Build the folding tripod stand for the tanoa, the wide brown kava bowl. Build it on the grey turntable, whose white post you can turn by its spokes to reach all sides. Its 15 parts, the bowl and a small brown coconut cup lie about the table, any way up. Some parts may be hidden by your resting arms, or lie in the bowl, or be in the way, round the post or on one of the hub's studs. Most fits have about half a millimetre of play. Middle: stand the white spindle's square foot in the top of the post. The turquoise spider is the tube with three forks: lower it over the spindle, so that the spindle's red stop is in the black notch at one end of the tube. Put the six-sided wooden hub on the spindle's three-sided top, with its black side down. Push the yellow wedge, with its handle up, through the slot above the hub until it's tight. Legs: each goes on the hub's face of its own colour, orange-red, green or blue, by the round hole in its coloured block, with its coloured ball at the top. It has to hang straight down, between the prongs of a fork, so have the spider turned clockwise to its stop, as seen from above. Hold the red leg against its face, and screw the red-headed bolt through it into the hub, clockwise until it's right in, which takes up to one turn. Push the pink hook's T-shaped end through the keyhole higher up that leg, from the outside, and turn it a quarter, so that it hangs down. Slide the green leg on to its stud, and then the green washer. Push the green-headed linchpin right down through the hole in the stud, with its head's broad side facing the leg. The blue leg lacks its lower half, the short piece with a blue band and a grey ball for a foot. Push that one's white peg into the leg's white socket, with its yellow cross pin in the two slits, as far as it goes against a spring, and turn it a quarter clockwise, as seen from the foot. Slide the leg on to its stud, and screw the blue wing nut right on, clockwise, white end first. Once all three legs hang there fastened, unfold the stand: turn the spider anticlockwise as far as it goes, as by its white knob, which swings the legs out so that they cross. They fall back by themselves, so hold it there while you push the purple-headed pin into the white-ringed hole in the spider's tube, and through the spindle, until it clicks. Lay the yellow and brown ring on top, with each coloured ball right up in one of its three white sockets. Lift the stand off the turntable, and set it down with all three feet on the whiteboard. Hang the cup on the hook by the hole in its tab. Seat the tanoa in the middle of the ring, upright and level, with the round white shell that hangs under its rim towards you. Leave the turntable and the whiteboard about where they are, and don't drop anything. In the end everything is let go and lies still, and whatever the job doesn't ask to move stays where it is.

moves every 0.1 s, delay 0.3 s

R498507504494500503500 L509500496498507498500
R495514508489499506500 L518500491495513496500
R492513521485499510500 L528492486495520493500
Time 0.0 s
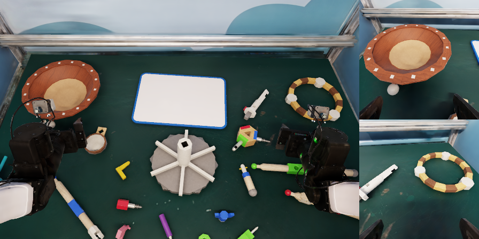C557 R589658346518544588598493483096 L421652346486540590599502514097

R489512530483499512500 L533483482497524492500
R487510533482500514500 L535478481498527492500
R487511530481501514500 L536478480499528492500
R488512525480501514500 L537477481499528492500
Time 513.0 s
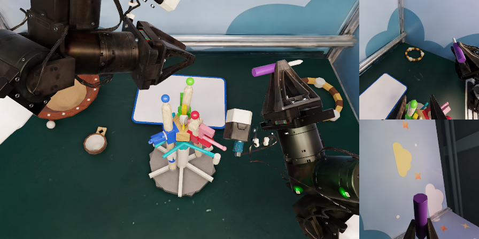C557 R541574325474449582517414452012 L506576332586537536544485411034

R497508503498499498490 L520502484491505503500
R496509503497499498490 L517504488492504503500
R496510504497499497490 L516503491493503502500
R497510504497499498490 L515502494494503502500
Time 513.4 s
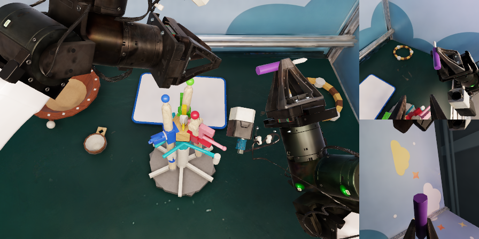C557 R542574325475447581516415450012 L515573326587542526536480409034

R497509504497500498490 L510504496495502502500
R498507503 L509505499496501502500
R499503502 L509507499496501502500
R499502501 L511507500497501501500
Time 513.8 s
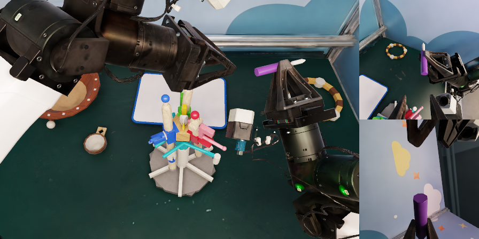C557 R542575325474448581515415450012 L520572322588544520533477408034

L512507501
L512507502
L510506504
L507506506
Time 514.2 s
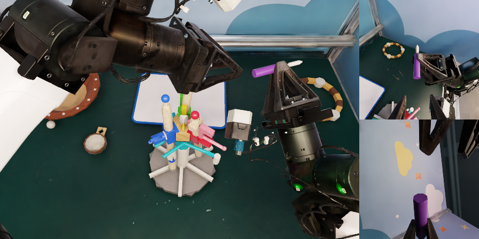C557 R541576326473450582514414452012 L522572320588545517531475408034

L505504507
L504503507
L504503507
L504503507
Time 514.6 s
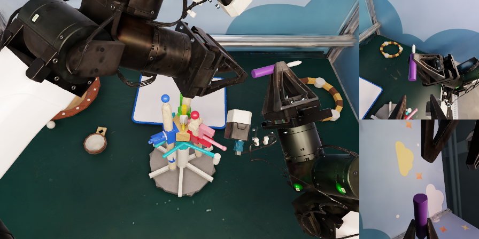C557 R541577326473450582514413452012 L524573319587546516531474408034

L504502507
L503501505
L501498502
L499496500
L499496500
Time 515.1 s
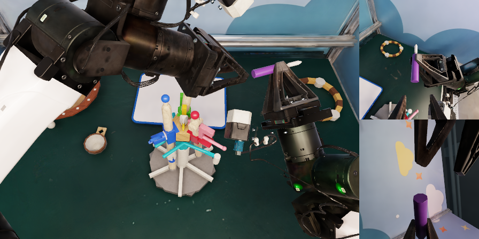C557 R541577326473450582514413452012 L525575321587547516532473409034

L499496499
L499497499
L499498499
hold
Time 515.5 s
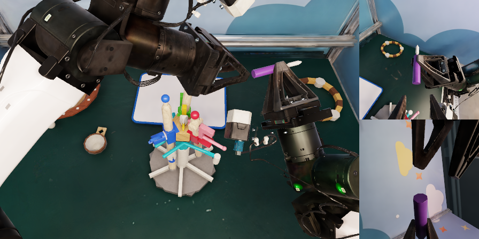C557 R541577326473450582514413452012 L525575321587546517532474409034

hold
L507503501499502501500
L514506503499503501500
L514508503499503501500
L517517502497503503500
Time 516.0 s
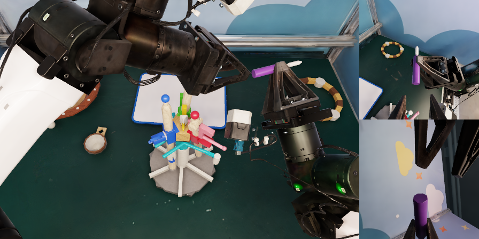C557 R541577326473450582514413452012 L525574321587546517532474409034

L517517501497503503500
L516514501498502502500
L514514500498501502500
L512512501
